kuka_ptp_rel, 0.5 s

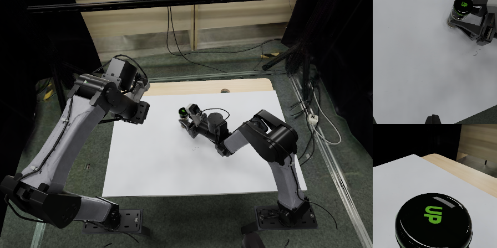R joints 37 127 53 62 -13 -3, 402 45 61, 63 75 -22, 76 -65 -1, 42. L joints -22 84 93 -78 6 -4, 284 180 260, 29 -22 -93, -35 -93 12, 0. Camera -90 31 840, 51 1 -86, -2 -100 -2

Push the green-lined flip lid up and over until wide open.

R: PTP_REL {A1 -3.21, A2 -9.07, A3 -12.20, A4 2.70, A5 -4.89, A6 -1.08}
R: GRIP(0.0)
L: PTP_REL {A1 -6.59, A2 7.30, A3 0.98, A4 4.17, A5 2.12, A6 -0.22}
